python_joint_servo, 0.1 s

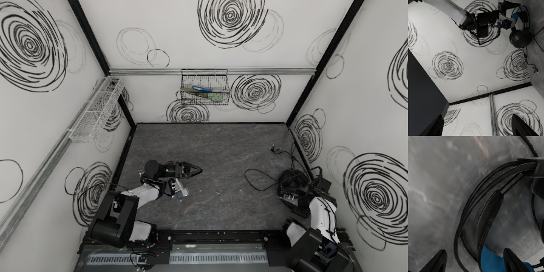R joints -38 52 25 -49 -6 -100, 141 -392 49, 26 -7 -96, 85 -45 26, 63. L joints -14 79 24 75 78 95, 218 81 260, -4 -100 7, 41 -8 -91, 73. Camera -131 59 899, 65 0 -76, -1 -100 0
right.servo_j([-0.664, 0.906, 0.444, -0.862, -0.101, -1.742])
right.gripper.move(0.063)
left.servo_j([-0.238, 1.385, 0.424, 1.307, 1.355, 1.654])
left.gripper.move(0.073)

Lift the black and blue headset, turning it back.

right.servo_j([-0.651, 0.942, 0.392, -0.792, -0.090, -1.724])
right.gripper.move(0.064)
left.gripper.move(0.074)
